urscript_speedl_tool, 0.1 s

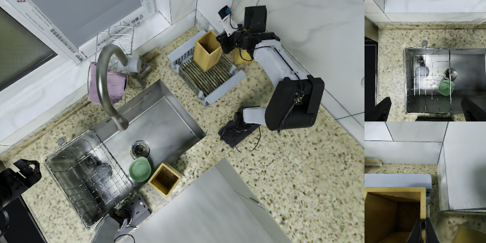R 153 662 489, -47 68 56, 77 1 64, 7. L -437 505 -44, -28 89 36, 79 1 61, 95. Camera 822, 0 98 20, 100 0 0

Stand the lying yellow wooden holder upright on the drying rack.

speedl(in_tool([0.000, 0.000, 0.000, 0.00, 0.00, 0.00]), a=5) # right
rq_move(255) # right
speedl(in_tool([0.000, 0.000, 0.000, 0.00, 0.00, 0.00]), a=5) # left
rq_move(0) # left
